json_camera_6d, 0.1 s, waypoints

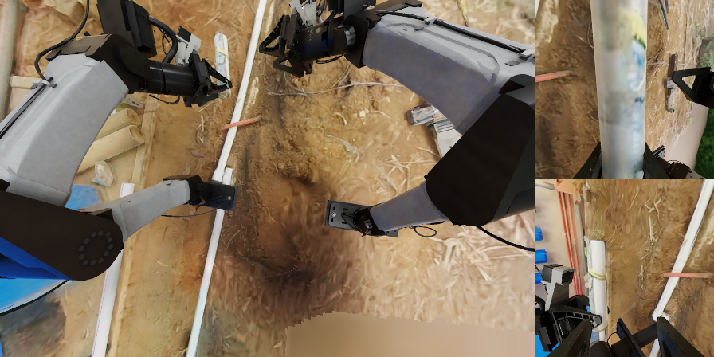R 8 -292 415, -81 -16 56, 57 4 82, 59. L -108 -226 432, 72 -22 66, 65 -14 -75, 31. Camera 649, -7 -6 -100
{"right": {"position": [0.008, -0.292, 0.415], "rotation": [0.151, -0.987, -0.058, 0.565, 0.038, 0.824], "gripper": 0.059}, "left": {"position": [-0.108, -0.226, 0.432], "rotation": [-0.259, -0.965, -0.038, 0.647, -0.144, -0.749], "gripper": 0.031}}

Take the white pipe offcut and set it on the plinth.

{"right": {"position": [0.039, -0.295, 0.414], "rotation": [0.145, -0.981, -0.125, 0.587, -0.016, 0.810], "gripper": 0.062}, "left": {"position": [-0.130, -0.248, 0.426], "rotation": [-0.256, -0.963, -0.080, 0.657, -0.113, -0.745], "gripper": 0.000}}
